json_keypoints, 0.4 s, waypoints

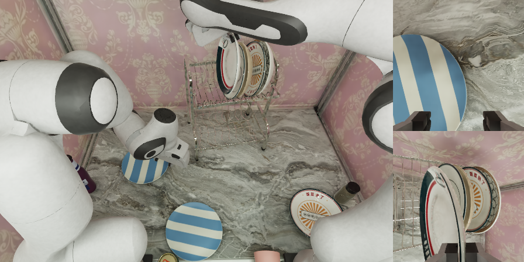R 522 -43 527, 17 -44 -88, 12 -88 46, 7. L 386 204 76, 4 14 -99, -33 -93 -14, 50. Camera -122 68 871, 64 0 -77, 0 -100 -1
{"right": {"points": [501.7, 9.3, 632.8, 520.1, -31.3, 520.6, 523.4, -54.7, 532.7]}, "left": {"points": [380.5, 187.6, 195.0, 374.1, 171.7, 71.3, 397.2, 236.5, 81.3]}}

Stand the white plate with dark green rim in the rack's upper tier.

{"right": {"points": [537.0, 2.9, 620.9, 560.1, -40.9, 511.2, 561.5, -58.6, 520.4]}, "left": {"points": [379.3, 187.0, 195.5, 372.8, 170.8, 71.7, 396.4, 236.4, 81.8]}}
